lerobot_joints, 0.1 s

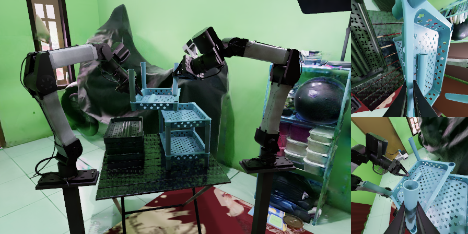R joints 97 80 91 -45 46 54, 77 -25 376, 64 66 -39, 50 -75 -44, 19. L joints -45 76 84 -62 24 -46, 183 124 281, 9 -66 -75, -14 -75 64, 12. Camera -832 102 504, 94 -13 -31, -13 -99 0
{"right_j1.pos": 97.1, "right_j2.pos": 80.1, "right_j3.pos": 91.0, "right_j4.pos": -45.1, "right_j5.pos": 45.9, "right_j6.pos": 54.3, "right_grip.pos": 20, "left_j1.pos": -44.8, "left_j2.pos": 76.1, "left_j3.pos": 83.6, "left_j4.pos": -62.4, "left_j5.pos": 23.7, "left_j6.pos": -46.4, "left_grip.pos": 13}

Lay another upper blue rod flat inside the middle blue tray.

{"right_j1.pos": 90.2, "right_j2.pos": 86.7, "right_j3.pos": 102.5, "right_j4.pos": -53.9, "right_j5.pos": 31.2, "right_j6.pos": 64.0, "right_grip.pos": 0, "left_j1.pos": -45.0, "left_j2.pos": 76.5, "left_j3.pos": 83.4, "left_j4.pos": -62.8, "left_j5.pos": 23.5, "left_j6.pos": -46.1, "left_grip.pos": 0}
